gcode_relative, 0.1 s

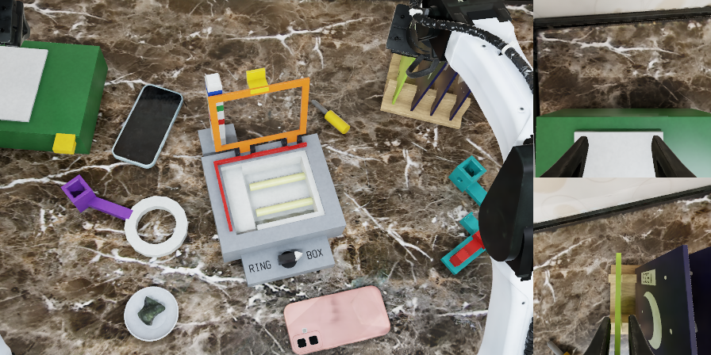R 554 -257 133, 54 -15 -83, -26 -97 1, 17. L 568 397 114, 45 -3 -89, -7 -100 -1, 59. Camera -3 7 850, 40 -3 -92, 0 -100 4

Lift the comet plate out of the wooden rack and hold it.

T1 G91 G1 X-0.1 Y0.4 Z0.7 A0.0 B0.0 C0.0 S18.2
T2 G91 G1 X0.0 Y0.0 Z0.0 A0.0 B0.0 C0.0 S59.7
